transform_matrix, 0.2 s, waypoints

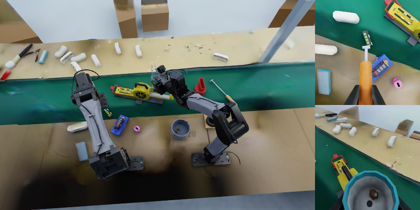R 401 30 192, 74 57 -35, 61 -79 0, 56. L 235 318 231, 35 12 -93, 34 -94 1, 18. Camera -193 49 982, 48 -1 -88, -6 -100 -2
right matrix: 0.282 0.612 0.738 0.401 0.215 -0.790 0.573 0.030 0.935 -0.003 -0.355 0.192; gripper: 0.056
left matrix: 0.873 0.343 0.347 0.235 0.321 -0.939 0.121 0.318 0.368 0.006 -0.930 0.231; gripper: 0.018

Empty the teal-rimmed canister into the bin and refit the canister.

right matrix: 0.251 0.624 0.740 0.399 0.211 -0.781 0.587 0.030 0.945 0.009 -0.328 0.194; gripper: 0.014
left matrix: 0.873 0.345 0.346 0.235 0.323 -0.939 0.121 0.318 0.366 0.007 -0.930 0.231; gripper: 0.000
